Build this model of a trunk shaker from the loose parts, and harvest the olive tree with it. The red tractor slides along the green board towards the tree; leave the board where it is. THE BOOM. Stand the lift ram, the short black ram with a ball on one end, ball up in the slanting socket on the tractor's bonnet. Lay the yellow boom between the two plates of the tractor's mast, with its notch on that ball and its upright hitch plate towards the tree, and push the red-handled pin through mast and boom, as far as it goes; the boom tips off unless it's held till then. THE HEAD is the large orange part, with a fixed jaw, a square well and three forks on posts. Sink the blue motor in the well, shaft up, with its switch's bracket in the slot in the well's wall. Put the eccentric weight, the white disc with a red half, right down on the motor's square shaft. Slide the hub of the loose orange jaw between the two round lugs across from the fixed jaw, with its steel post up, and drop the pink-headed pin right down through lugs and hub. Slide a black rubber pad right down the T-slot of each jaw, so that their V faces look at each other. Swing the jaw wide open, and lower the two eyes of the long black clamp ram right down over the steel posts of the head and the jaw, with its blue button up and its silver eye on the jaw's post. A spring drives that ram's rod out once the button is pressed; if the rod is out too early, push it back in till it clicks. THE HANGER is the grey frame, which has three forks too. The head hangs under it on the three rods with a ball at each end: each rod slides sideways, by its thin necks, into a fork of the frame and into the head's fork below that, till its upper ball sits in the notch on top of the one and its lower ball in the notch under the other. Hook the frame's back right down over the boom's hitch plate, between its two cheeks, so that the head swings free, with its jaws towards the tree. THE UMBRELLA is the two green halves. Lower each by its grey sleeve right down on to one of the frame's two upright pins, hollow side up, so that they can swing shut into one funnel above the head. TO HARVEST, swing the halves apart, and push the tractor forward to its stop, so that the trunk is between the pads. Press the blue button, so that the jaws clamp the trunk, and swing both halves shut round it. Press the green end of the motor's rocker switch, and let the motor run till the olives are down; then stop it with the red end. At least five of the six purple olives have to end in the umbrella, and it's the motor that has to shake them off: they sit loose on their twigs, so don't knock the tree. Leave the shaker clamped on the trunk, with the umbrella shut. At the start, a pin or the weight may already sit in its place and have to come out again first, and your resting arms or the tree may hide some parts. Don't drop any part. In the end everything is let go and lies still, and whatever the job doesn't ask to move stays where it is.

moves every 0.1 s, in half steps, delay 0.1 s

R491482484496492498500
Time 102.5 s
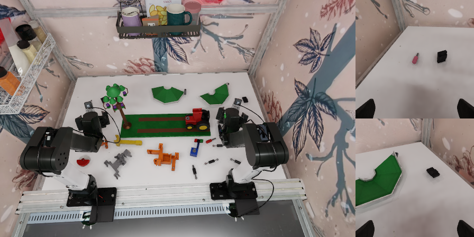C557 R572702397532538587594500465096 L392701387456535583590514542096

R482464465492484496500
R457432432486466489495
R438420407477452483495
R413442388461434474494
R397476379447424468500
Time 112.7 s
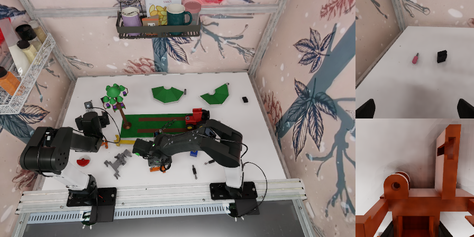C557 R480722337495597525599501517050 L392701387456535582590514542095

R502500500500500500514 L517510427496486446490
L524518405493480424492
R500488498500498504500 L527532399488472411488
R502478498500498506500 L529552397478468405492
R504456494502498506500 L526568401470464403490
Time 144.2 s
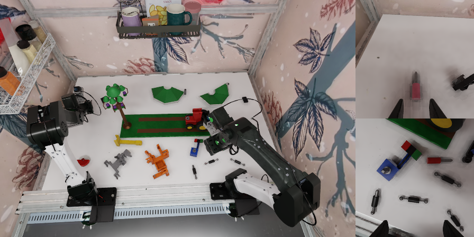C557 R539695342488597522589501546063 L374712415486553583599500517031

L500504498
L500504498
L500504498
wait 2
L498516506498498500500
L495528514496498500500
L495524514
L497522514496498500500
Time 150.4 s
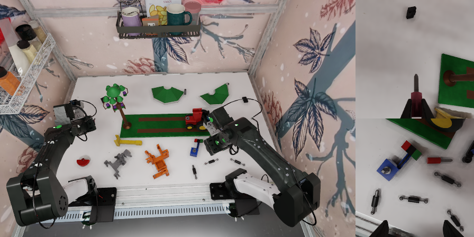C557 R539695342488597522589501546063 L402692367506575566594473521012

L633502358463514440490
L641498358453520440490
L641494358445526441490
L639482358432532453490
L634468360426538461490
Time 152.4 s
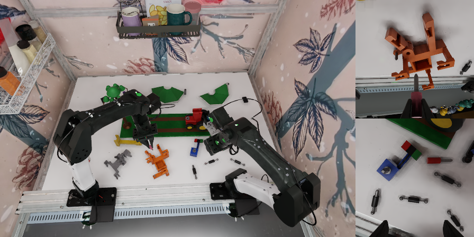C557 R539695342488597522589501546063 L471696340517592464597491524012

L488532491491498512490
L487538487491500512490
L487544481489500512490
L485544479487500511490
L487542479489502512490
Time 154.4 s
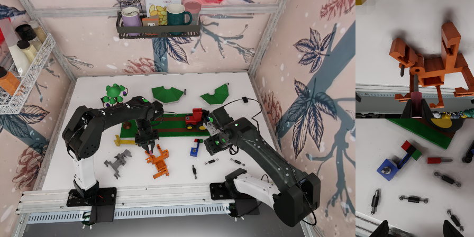C557 R539695342488597522589501546063 L470706338511591459597499524012

L504502500
L504504498498502500490
L506506496
L506506496
L508506496498504500490
L508506496
L506504498
L506500500
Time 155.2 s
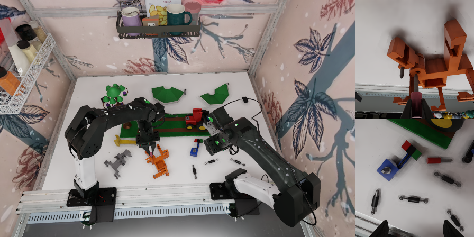C557 R539695342488597522589501546063 L470708337509590457597501523012

L504498502
L504498502
L504498502
L504498502
L504498502
L504498502
L504498502
L504498504
L504498504
L504498504
L504498504
L502498502
L502500502
hold
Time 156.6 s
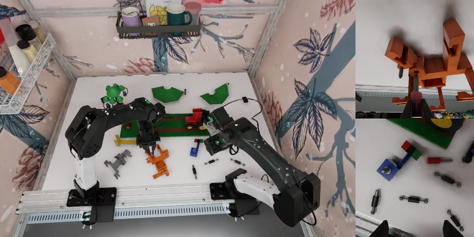C557 R539695342488597522589501546063 L471707337509590458597501522012

hold
L502502502
L502504502
L502506502498500502490
L502508502
L502510500
L498510498
L500510498496500504490
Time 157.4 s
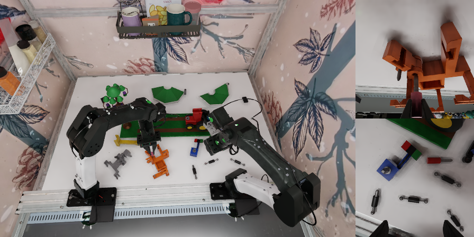C557 R539695342488597522589501546063 L471708338509590458597501522012

L500512498
L500512500
L498510498
L500506498
L500506498
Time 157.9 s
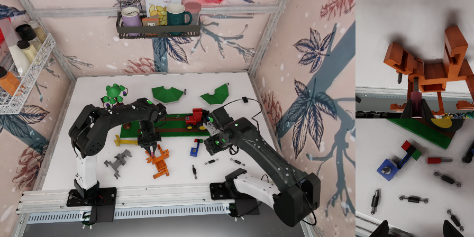C557 R539695342488597522589501546063 L471710338508590457597502522012

L498504498
L498506498
L498504498
L498504498
L500504498
L500504498
hold
L498508498
L498512498
L498518498500500498490
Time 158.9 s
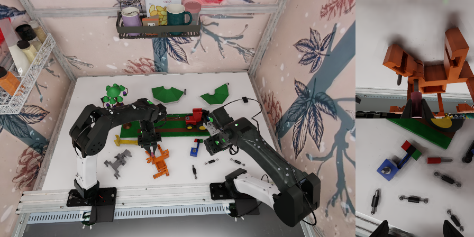C557 R539695342488597522589501546063 L471710338508590456597502522012

L498524498
L498520498
L496520498498498496490
L496520496
L496518496
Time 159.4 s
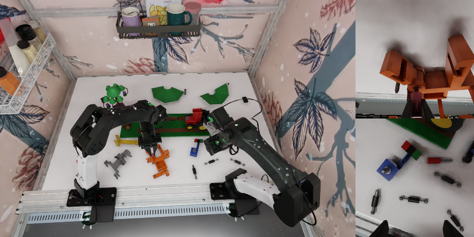C557 R539695342488597522589501546063 L471714338509590457597501522012

L498510496
L498506496
L498506496
L498506496
L498506496
L498506496
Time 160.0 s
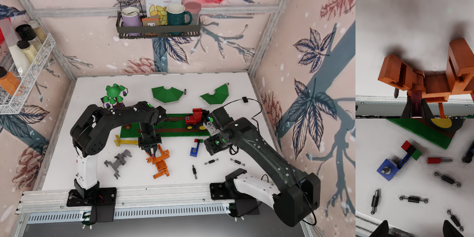C557 R539695342488597522589501546063 L472714338509590457597501523012

L496506498
L498504498
L498504498
L498504498
L496504500
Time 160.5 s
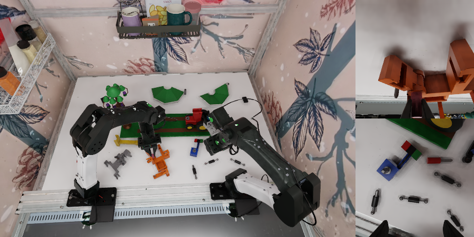C557 R539695342488597522589501546063 L471714338511589456597499524012

L496504500
L496504500
L496504500502502502525
L496504498502502502525
L496504500502502502519
L502496504
L502492506
L502492504
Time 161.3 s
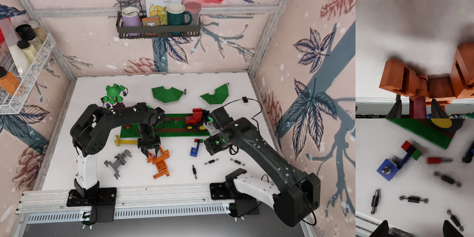C557 R539695342488597522589501546063 L471716337511589455597500523035

L502492504
L502492504
L502484504504498498500
L500476504504498496500
L498462506506496494500
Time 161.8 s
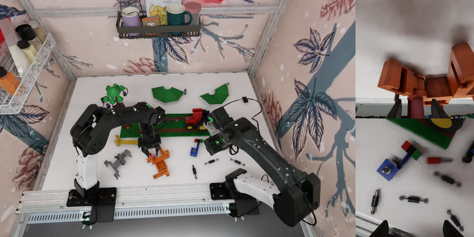C557 R539695342488597522589501546063 L471716338511589457597499523035

L496446508508496492500
L482420495510494490500
L469402479513492489500
L436400445517486483500
L408412416519478479500
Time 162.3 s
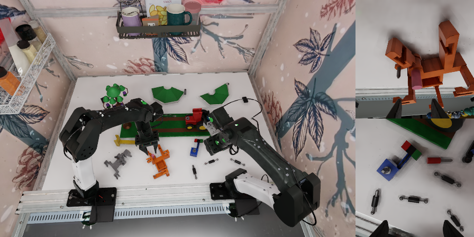C557 R539695342488597522589501546063 L469702336518592465597490523035

L390440411525468469500
L393462427534458457500
L415486482544454450500
L437498531552454446500
L448498588564462455500
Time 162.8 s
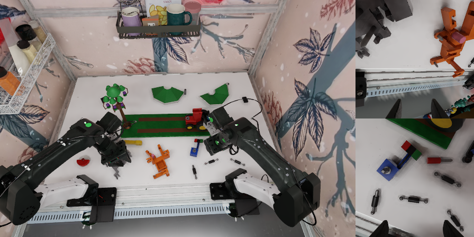C557 R539695342488597522589501546063 L444694322544590496582462543035

L446494624574472465500
L435488643579486482505
L423486649582496496505
L412492642581506514500
L400498636579512528500
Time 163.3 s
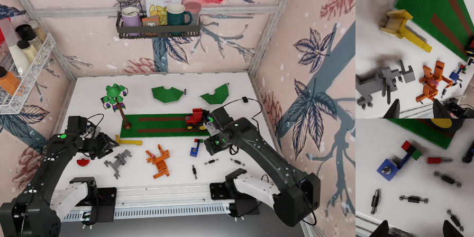C557 R539695342488597522589501546063 L428696344548579538568439540040

L392508631568518541500
L386514631560520551500
L390516639542522556500
L389508653529518559500
L400490674515508557500
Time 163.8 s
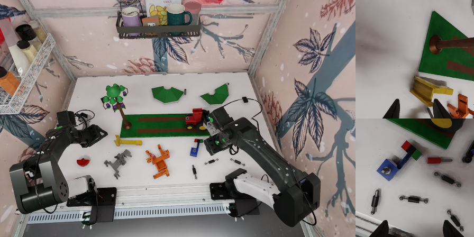C557 R539695342488597522589501546063 L409705364534582547584451525040

L410484678504498550500
L430482677492486544500
L444486668484476535500
L457494654477462531500
L461498646473452527500
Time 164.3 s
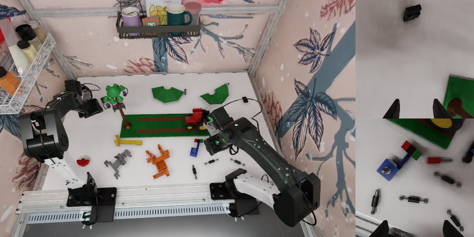C557 R539695342488597522589501546063 L397704401510590542592476530040

L468504623475446523505
L472508599477444521505
L475512557479450517500
L478510537483454515500
L482510509487466511500
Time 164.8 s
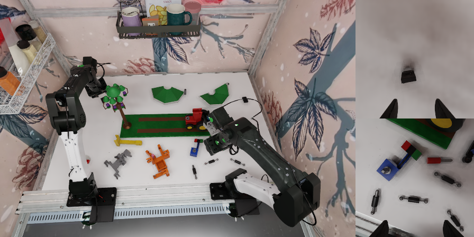C557 R539695342488597522589501546063 L395705425489595530584493554044

L484506497494478508500
L486504491496486504500
L486500499502490502500
L490500506504492502500
L490498510506492502500
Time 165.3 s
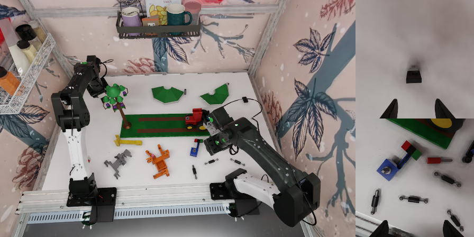C557 R539695342488597522589501546063 L394706423485596524580498560044

L491498512506494502500
L492498510504496500500
L496500508
L498500506
L500500506
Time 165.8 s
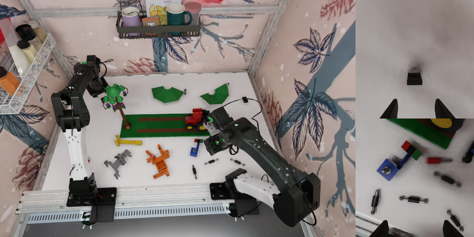C557 R539695342488597522589501546063 L394705424484595525578497562044

L500500504
hold
hold
hold
hold
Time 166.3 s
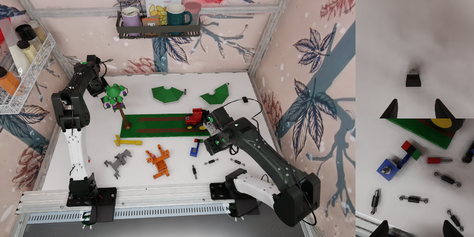C557 R539695342488597522589501546063 L394705425484595525578497562044

L498512502
L496524504498500500500
L494536506496500500500
L492540504494500500500
L492528502
L492520504
L492514504498500500500
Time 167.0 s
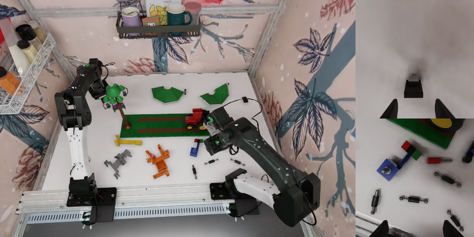C557 R539695342488597522589501546064 L393712425484596522578499562044

L492514504
L494516502
L494516498
L494514498
L494516500496500500500
